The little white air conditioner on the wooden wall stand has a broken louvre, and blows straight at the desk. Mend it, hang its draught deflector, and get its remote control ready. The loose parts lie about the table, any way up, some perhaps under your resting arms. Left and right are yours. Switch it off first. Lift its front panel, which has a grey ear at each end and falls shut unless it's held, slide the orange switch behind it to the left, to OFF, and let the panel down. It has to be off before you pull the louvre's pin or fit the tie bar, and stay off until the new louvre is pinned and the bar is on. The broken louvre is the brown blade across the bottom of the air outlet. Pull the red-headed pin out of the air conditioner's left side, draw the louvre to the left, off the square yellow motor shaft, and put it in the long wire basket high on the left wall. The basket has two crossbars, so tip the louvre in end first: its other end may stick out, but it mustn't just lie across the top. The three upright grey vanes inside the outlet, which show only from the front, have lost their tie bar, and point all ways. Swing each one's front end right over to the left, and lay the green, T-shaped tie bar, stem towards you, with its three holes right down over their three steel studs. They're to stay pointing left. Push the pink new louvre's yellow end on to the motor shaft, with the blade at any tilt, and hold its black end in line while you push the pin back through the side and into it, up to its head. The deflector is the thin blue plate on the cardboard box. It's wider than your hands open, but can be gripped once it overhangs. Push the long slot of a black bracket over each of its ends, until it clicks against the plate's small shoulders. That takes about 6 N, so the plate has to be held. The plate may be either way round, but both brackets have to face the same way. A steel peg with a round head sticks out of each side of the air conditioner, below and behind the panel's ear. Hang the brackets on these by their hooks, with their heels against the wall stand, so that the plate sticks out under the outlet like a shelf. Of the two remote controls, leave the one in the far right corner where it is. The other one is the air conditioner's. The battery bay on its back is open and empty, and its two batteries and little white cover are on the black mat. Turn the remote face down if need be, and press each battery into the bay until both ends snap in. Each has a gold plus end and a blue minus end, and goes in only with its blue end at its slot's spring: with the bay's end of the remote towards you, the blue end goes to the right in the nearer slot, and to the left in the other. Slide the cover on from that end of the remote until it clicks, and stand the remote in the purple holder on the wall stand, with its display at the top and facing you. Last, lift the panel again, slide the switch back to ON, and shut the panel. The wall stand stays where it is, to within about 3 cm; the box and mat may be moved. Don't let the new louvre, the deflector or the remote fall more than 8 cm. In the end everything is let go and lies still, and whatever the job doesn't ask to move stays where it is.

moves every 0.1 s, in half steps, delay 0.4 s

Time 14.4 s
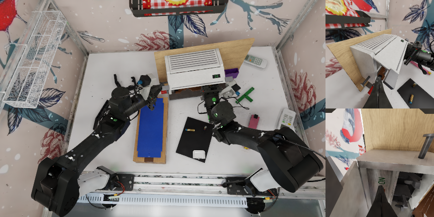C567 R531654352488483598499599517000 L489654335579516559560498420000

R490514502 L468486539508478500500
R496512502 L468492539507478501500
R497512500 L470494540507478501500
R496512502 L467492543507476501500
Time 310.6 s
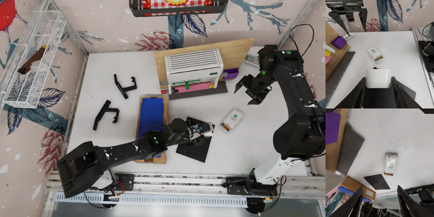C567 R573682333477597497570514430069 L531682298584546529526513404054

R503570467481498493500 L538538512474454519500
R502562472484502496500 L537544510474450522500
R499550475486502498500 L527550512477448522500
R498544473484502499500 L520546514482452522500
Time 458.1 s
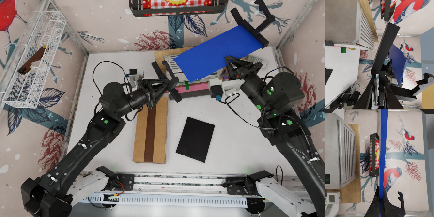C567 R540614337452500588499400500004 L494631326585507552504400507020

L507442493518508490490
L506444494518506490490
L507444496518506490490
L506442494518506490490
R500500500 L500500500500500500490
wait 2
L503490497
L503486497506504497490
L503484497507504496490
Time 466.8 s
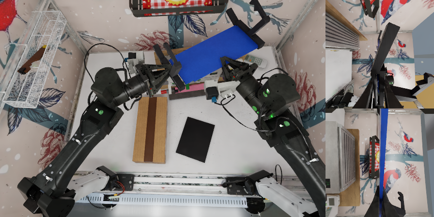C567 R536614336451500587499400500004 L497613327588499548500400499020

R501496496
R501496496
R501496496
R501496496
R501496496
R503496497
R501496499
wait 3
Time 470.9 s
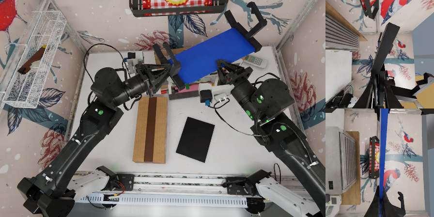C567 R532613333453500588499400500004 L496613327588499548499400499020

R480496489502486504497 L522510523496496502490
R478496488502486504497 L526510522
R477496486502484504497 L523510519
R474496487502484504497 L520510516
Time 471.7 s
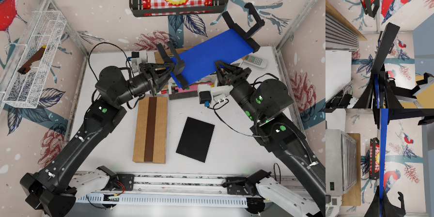C567 R532614333452501588498400500004 L499613328588499548499400500020

R487496493503492503497 L507502507499498501490
R490496496503494503497 L503500506
R496496499503496503497 L500498503
R500496503503498503497 L497496500500498500490
R499496501 L497496500
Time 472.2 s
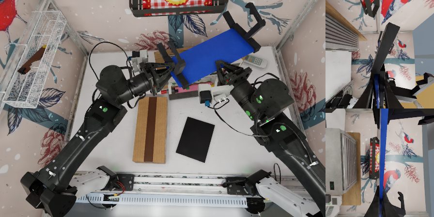C567 R532614333453501588498400500004 L499613329588499548499400500020

L497496500
L497496500
L497496500
L497496500
L497496500
L497496500
L497496500
L499496501
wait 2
L499504501
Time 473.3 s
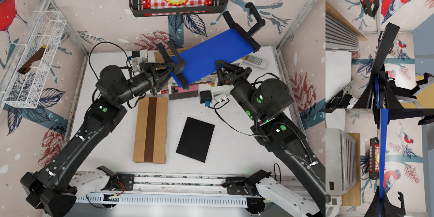C567 R532614333452500588498400500004 L499613329588499548499400500020

R500504500 L499504501
R500504500 L499506501
R500504500 L499506501
R500504500 L499504501
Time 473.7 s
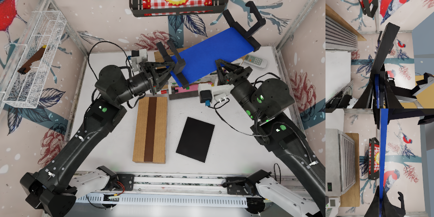C567 R532613333452499588499400499004 L499612329588499548499400499020

L499504501
L499504501499500501533
L499504501499500501533
L499504501499500501526
R507508504497506497497
R510510504496508496497
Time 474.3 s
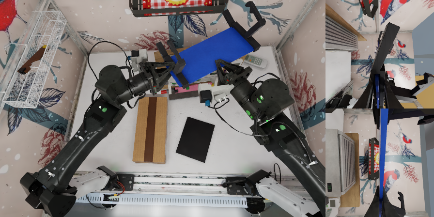C567 R532613333452499587500400499004 L499612329588499548499400499025

R507510504496506496497 L499496501
R507510504496506496497 L499496501
R507510504496506496497 L499496501
R507510504496506496497 L499496501
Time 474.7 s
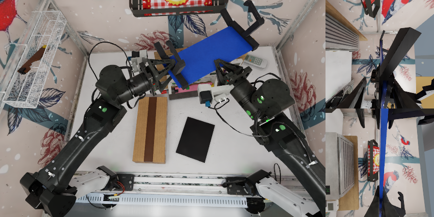C567 R531612332449497586501400497004 L499613329588500548500400501051

R507510504496506496497 L499496501
R507510504496506496497 L499496501
R507510504496506496497 L500496500
R507510504497506497497 L500496500
R506508503 L500496500
R504504501 L500496500
R503504500 L500496500
R501504499 L500496500
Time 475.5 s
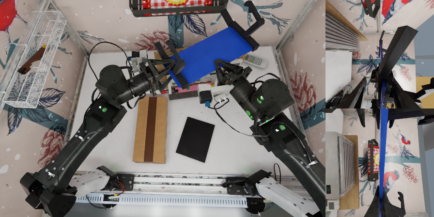C567 R531613333451498587500400498004 L499613329588500548500400501051

R501504499 L500496500
R501504499 L500496500
R500504500
R500504500
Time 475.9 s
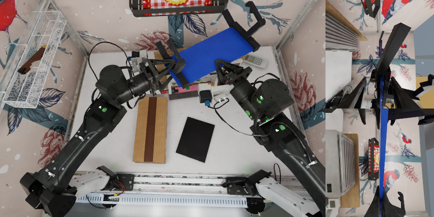C567 R532613333452498588500400498004 L499613329588500548500400500051

R500504500
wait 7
L474506487
L448510473
L434518465503500506500
L430524464507498510500
L448540476516500518500
L463564490522498526500
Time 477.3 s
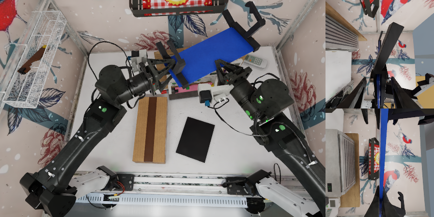C567 R532613333452499588500400498004 L497612328588499548499400499051

R504492493489504497497 L473580505526496533500
R508486488479508493497 L475582509531496537500
R513484471469512489498 L472574509536496537500
R519476457467514491497 L470568508539496537500
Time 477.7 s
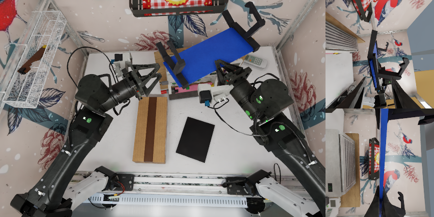C567 R532613333452499588499400499004 L487611323587496550503401486051

R521506440460516487497 L470566505541496539500
R525538427453520483497 L473564505543496539500
R532560420451522479497 L473558505541498536500
R538564420457524478497 L475556503536498534500
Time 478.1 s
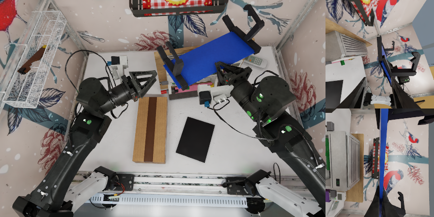C567 R532611329455511588494401509004 L483620325585502552520407470051

R542556432464524480497 L477548503530500529500
R545556438474524478497 L482548502529500528500
R547556442478526477497 L483548500526500525500
R547560442482526475497 L482550502525500526500
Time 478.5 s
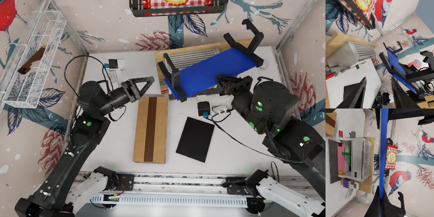C567 R532618317461533586485406530004 L479626327584505555536419453051

R543552458485524478497 L484542499519500521500
R539566465494526475497 L482542499520500522500
R532580467502528472497 L480548501522500523500
R525582465505526472497 L479550502522500523500
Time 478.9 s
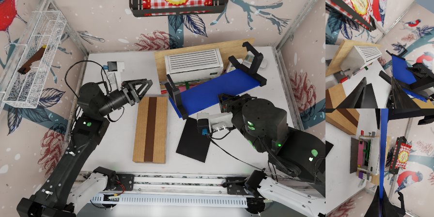C567 R534625306469547583477412541004 L476631327583507556545432442051

R514578480512526478497 L480554503522500526500
R506568497520528488497 L480554503522500526500
R493570504524526492497 L480558503523500528500
R485564513523524502497 L479560505521500528500
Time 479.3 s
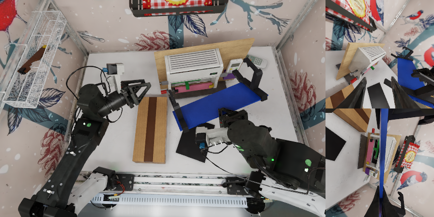C567 R534638298479551583469416544004 L473634328581509557553447434051

R478560520523524511497 L480558503521502528500
R477560525522524515497 L480556503522502526500
R478562529520522516497 L480558503519502526500
R480562533516520518497 L482560502518502525500
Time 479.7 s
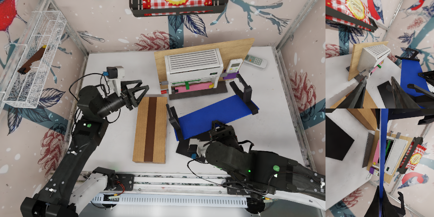C567 R531650296484548586466415541004 L471639329580511559558461428051

R483562536515518519497 L483558503516502524500
R491536530512516517497 L487552502509502517500
R499540535512518520497 L489550500505502515500
R503546544510518521497 L489548500505502515500
